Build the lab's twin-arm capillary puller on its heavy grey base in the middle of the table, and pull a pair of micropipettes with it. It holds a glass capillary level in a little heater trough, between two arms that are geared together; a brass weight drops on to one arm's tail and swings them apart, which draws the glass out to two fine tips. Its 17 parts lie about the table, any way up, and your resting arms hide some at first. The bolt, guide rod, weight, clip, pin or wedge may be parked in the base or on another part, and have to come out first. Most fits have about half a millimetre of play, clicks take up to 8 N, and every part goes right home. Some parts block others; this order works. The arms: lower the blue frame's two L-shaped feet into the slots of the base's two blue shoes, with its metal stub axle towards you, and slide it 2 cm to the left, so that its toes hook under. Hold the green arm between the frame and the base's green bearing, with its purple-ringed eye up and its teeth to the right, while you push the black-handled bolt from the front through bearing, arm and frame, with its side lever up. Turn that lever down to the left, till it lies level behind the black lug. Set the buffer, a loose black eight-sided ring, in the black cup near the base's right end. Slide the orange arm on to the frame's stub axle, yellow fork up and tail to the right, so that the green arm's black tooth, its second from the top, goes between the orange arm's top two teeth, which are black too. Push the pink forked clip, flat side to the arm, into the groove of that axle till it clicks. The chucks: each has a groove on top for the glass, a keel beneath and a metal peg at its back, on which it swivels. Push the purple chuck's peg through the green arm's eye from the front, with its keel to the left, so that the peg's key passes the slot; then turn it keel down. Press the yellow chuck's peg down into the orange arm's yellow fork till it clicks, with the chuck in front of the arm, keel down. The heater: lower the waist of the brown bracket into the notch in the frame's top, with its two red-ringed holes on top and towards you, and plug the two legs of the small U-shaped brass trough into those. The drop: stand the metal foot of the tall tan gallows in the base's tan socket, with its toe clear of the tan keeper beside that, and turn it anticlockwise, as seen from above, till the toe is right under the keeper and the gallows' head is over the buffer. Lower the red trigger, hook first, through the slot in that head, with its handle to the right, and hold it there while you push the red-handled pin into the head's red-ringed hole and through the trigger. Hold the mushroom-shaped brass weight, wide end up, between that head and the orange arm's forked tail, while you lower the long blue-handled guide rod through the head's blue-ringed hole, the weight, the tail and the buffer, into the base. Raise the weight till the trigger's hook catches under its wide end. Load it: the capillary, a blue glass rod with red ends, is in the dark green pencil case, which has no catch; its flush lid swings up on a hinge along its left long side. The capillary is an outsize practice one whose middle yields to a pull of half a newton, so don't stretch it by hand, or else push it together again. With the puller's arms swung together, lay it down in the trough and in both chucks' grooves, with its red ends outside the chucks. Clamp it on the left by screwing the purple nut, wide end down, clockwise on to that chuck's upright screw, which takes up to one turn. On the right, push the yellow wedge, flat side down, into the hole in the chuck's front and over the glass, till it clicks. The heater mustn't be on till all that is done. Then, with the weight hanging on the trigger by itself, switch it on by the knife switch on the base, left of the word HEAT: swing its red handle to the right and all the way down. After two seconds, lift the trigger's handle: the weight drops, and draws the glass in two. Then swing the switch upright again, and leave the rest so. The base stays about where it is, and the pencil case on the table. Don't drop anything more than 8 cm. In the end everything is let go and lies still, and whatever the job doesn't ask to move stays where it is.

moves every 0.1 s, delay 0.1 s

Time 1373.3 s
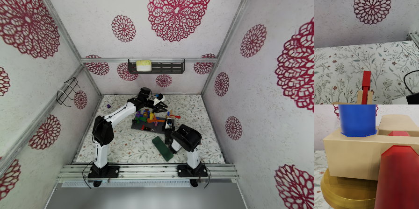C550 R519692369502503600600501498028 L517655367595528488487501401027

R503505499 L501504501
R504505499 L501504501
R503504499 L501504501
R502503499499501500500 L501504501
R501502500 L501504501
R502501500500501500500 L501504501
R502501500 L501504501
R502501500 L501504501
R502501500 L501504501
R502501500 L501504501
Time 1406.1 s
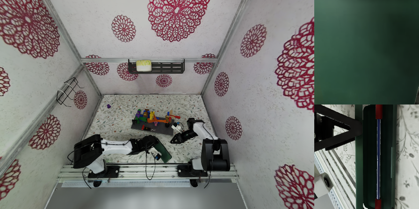C550 R525694321423562484553575540040 L497712325552576539439565455069

L507496505502499496490
L507497504502499497490
L507497504502499497490
L507497504502499497490
L507496504502499496490
L507497504502499496490
L507497504502499496490
L507497504502499497490
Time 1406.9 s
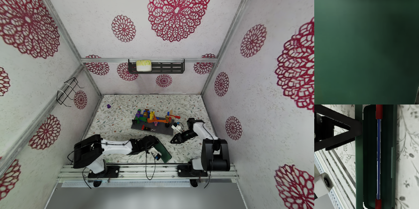C550 R525694321423562484553575540040 L497712325552576539439565455069

L507497504502499497490
L507497504502499497490
L507497504501499497490
L507497504501499497490
L507497504501499497490
L507497504502499497490
L507497504502499497490
L507497504501499497490
L507497504501499497490
L506497504501499497490
L506497504501499497490
L506497504501499497490
L506497504501499497490
L507497504502499497490
L507497504502499497490
L506497503
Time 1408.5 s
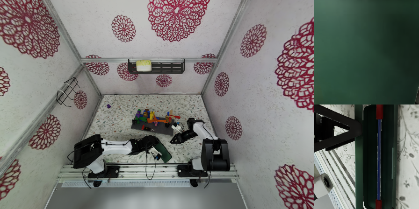C550 R525694321423562484553575540040 L498712325553575540439566455069

L505499503
L504499503
L504499502
R493505499 L504500502
R486511497 L504500502
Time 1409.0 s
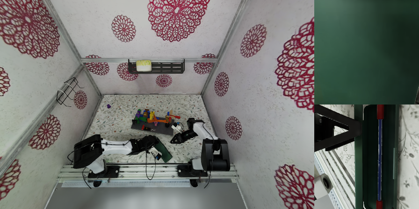C550 R525694321423562484553575540040 L498711325553575540440567456069

R482515496 L504500502
R480514499 L504500502
R482511504503502501500 L504500502
R483509506503502502500 L503500502
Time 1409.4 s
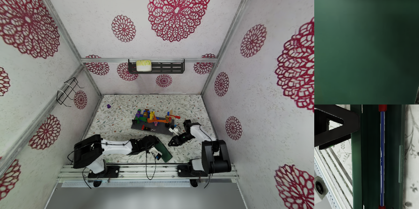C550 R520699318425563482553575540040 L498711325554574540440567456069

R484507507503503503500 L503501501
R484507506503502503500 L502500501
R483506505503502503500
R483506505503502503500
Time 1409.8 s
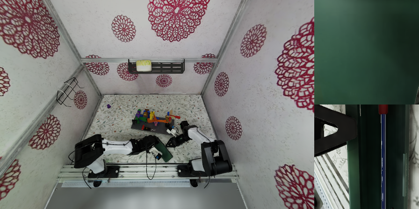C550 R516703317425564483555574539040 L499711326554574541441568456069

R484505506502502504500
R485504507503501504500
R486503507503501504500
R487503505502501503500
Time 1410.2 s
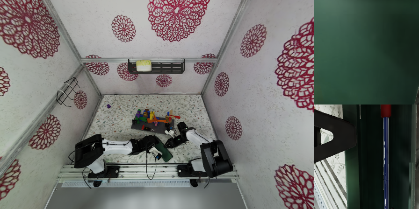C550 R513706317425564484555574540040 L499712326554574541441568456069

R488504504501501503500
R488504503501501503500
R489504503
R492502504
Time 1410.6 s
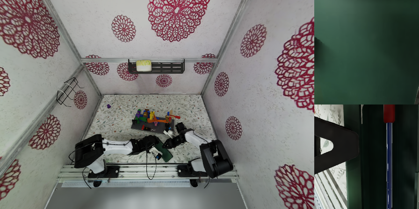C550 R510707317425564484554574539040 L499712326554574541441568456069

R494500505
R495500505
R496500503
R496500503
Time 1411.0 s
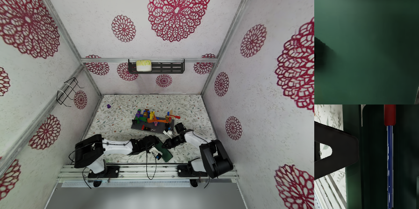C550 R510707317424564485555574539040 L499712326554574541441568456069

R496500502
R496500502
R496500502
R496500502
R496500502
R497500501
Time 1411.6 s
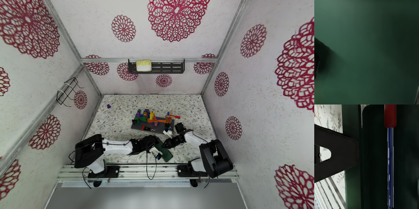C550 R509707317424563485554574539040 L499711326554574541441568456069

R498499501
hold
hold
R499499500500499501495
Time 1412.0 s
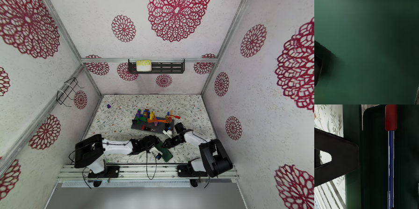C550 R509707318424563486554574540040 L499711326554574541441568456069

R499499500500499501495
R499499500500499501495
R499499500501499501495
R499499500501499501495
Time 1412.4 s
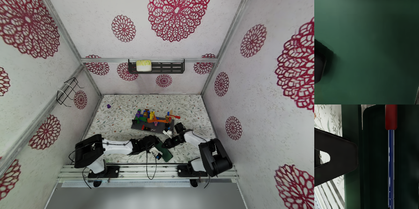C550 R509708317424563485554575539034 L499711326554574541441568456069

R499499500501499501495
R499499500501499501495
R499499500501499501495
R500499500501499500495
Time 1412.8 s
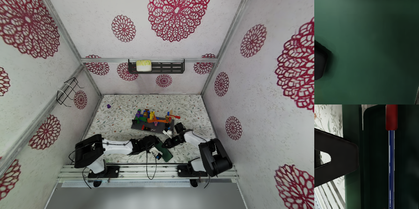C550 R509708318423563485554575539026 L499711326554574541441568456069

R500499500500499500495
R500499500500499500495
R500500500501500500495
R501500501501500499495
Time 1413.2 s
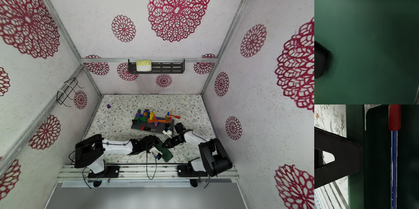C550 R508707317423562484552576539019 L499711326554574541441568456069

R501501501501500499495
R502501501501500498495
R502502501501500498495
R503502502501500497495
